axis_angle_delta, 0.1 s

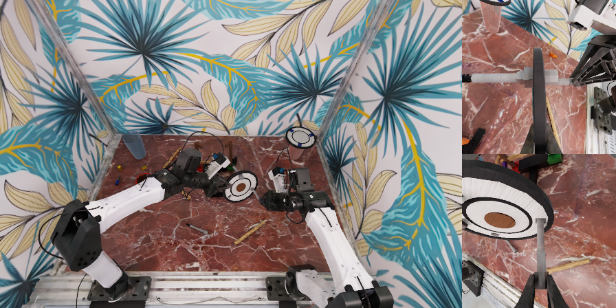R 249 -193 193, 37 54 -76, 20 -84 -50, 14. L 299 -64 222, 15 -86 -49, -87 -35 35, 9. Camera -110 -60 911, 63 -2 -78, 0 -100 2

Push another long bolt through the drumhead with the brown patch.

right position: 1.3 0.6 -0.5; rotation: 0.62 0.78 -0.05 0.8; gripper: 0.0
left position: 0.0 0.0 0.0; rotation: 0.37 -0.48 0.79 0.1; gripper: 0.0
